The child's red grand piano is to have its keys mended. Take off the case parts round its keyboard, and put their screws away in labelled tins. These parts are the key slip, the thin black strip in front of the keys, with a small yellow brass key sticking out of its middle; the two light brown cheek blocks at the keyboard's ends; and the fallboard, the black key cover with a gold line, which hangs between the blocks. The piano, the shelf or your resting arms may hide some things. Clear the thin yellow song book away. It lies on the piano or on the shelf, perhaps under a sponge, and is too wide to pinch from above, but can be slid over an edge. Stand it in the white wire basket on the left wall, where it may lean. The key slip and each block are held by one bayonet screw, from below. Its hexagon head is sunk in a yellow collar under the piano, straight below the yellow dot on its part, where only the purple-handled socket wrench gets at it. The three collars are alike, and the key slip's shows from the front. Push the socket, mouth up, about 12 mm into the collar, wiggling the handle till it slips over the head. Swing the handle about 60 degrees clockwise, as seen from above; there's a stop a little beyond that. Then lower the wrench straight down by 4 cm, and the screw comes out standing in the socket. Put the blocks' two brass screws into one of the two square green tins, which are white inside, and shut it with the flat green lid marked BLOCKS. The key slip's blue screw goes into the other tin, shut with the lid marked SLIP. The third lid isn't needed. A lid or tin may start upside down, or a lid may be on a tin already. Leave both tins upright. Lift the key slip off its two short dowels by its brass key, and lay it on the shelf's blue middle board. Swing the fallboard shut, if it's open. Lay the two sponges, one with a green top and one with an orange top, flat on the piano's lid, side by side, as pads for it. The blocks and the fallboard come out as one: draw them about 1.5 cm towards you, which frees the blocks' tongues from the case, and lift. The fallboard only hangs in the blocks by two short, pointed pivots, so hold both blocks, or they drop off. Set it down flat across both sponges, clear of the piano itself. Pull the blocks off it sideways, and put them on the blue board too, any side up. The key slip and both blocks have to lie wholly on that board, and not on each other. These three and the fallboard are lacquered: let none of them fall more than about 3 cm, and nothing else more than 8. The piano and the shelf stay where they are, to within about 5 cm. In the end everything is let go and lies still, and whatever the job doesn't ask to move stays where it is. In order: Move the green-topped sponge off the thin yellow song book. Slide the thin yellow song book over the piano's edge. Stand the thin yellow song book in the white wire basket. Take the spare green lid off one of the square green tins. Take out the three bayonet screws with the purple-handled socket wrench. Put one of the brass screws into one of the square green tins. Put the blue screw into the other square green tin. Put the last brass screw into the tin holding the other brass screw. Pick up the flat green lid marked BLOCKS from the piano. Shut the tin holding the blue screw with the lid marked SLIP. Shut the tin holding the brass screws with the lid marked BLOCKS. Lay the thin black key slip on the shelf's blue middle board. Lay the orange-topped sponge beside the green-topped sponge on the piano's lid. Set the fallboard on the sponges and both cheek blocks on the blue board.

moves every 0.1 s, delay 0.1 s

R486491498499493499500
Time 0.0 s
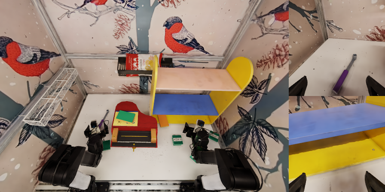C548 R593692359517530594598508480095 L421685356467514593594509532094

R472482495498487498500
R454466490497479496500
R441457487496472495500
R434458483493468494500
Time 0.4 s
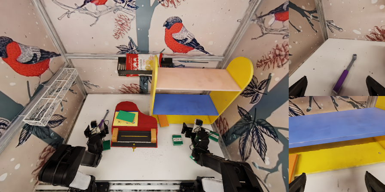C548 R584685357506529595599506492095 L421685356467514593594509532094

R433464480490467493500
R430473476487466491500
R430475475486466491500
R428480479486465491500
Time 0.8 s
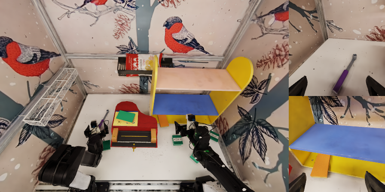C548 R566669354480531593598501521095 L421685356467514593594509532094

R426483483487465491500
R423491490490465492500
R421495494492465494500
R421495499495465496500
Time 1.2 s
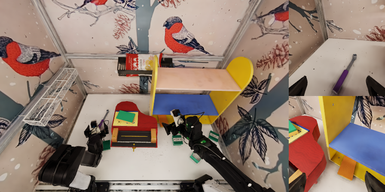C548 R538663351449545573581498558095 L421685356467514593594509532094

R420491503497465498500
R418487505499465499500
R417486505500464500500
R420486505501465501500
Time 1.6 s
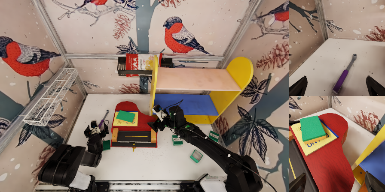C548 R513663355430551549557500582095 L421685356467514593594509532094

R423486506501466501500
R450489500500476501500
R474492493500485501500
R494495487499492501500
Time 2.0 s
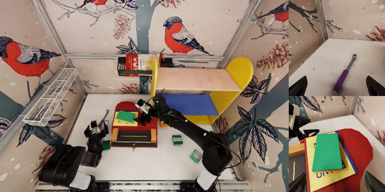C548 R491662361419551529533499594095 L421685356467514593594509532094

R498493490499494501500
R498492492500496501500
R498492493500496501500
R498490496500497502500
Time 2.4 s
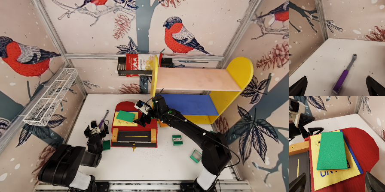C548 R491663359418552525529500596095 L421685356467514593594509532094

R498490497
R498491499
R500495499
R500496500
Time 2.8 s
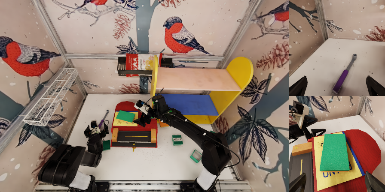C548 R490661358417551523527501596095 L421685356467514593594509532094

R500497500
R500497500
R500497500
R500498501
R500497500
R500497500
R500498500
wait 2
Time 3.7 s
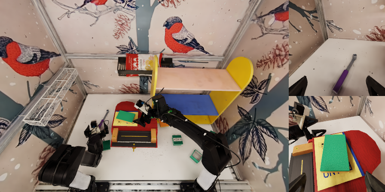C548 R490660358417550522526501596095 L421685356467514593594509532094

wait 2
R491510505502502500500
R482519510503503501500
R475528512503503501500
R473541514500503500500
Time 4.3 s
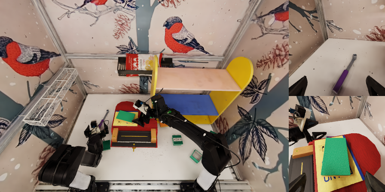C548 R487659358416548524526497597095 L421685356467514593594509532094

R478549511497502497500
R484546507495501496500
R491533505496501497500
R496522506497502499500
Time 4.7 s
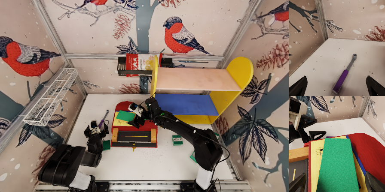C548 R480667358416549523525498597095 L421685356467514593594509532094

R498518507
R498518506498502499500
R499519506498502498500
R499520505497502498500
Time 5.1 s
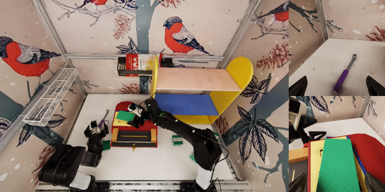C548 R480667359416549523525498597095 L421685356467514593594509532094

R499519504497502498500
R500514503
R501508501
R501504500
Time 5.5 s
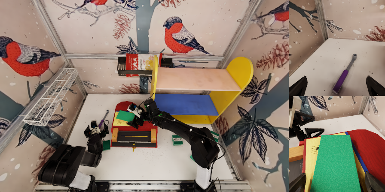C548 R479671360417550523526499597095 L421685356467514593594509532094

R501503499
R502504499
R501503499
hold
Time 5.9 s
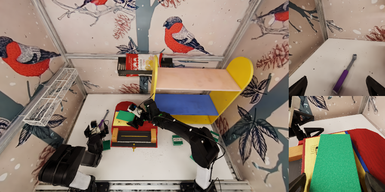C548 R479672360417550523527499596095 L421685356467514593594509532094

hold
hold
R500499500500499500460
R500500500500499500460
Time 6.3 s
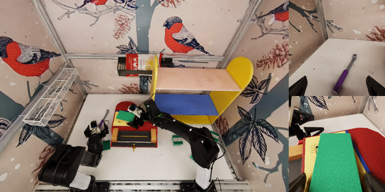C548 R480672360417550523527500596086 L421685356467514593594509532094

R500499500500500500460
R500499500500499500460
R500499500500499500460
R500500500500499500460
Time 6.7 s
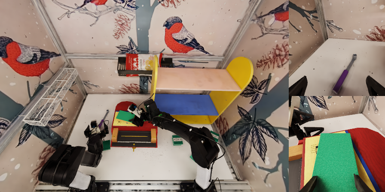C548 R480672360417550523527500596055 L421685356467514593594509532094

R499499499500499500460
hold
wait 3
L504487502497507502480
L507473504493514505480
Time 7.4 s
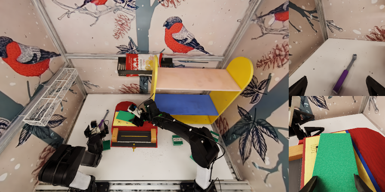C548 R479673360417550523526500597055 L421686356467515593594509532090

R502482498 L515458506489524508489
R503466496 L522455508484531510500
R518462495501505501490 L533473506476536512500
R534463493502510502490 L540490503470539513500
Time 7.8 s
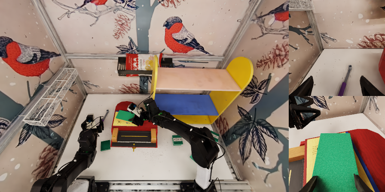C548 R479671360417552522526501597055 L422668357479511597597513519075

R555472484502516502490 L547505500467540513500
R569480481502521501490 L548506498468540512500
R574485481502524501490 L554502495471541512500
R571485483504525502490 L556500493474542511500
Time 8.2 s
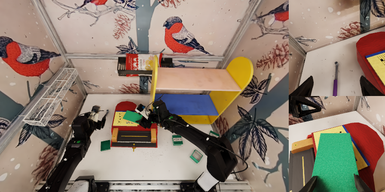C548 R495665352421553530537501593055 L434659361513536592593526476075

R571490482503525502490 L558498491476541511500
R573495480501525500490 L559496489478541510500
R574497481500526500490 L558496487479540510500
R575499481499526500490 L556497486479539510500
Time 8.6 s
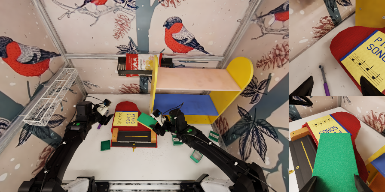C548 R517662344429552548556500583055 L449656363539558572574527438075

R574502488498525500490 L558501485479539510500
R573504494498523499490 L559504483479538509500
R563503521499521500490 L562511481478538509500
R554503541500519500490 L564515480478537509500
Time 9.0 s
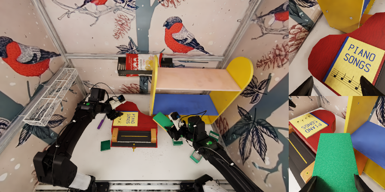C548 R537658341440550563572500569055 L465654365552572547547522415075

R531504534500511500490 L565519482478535509500
R512494520504504500490 L563522483479534510500
R501483507508500501490 L539516481483523507500
R498479504509500502490 L515509477487514504500
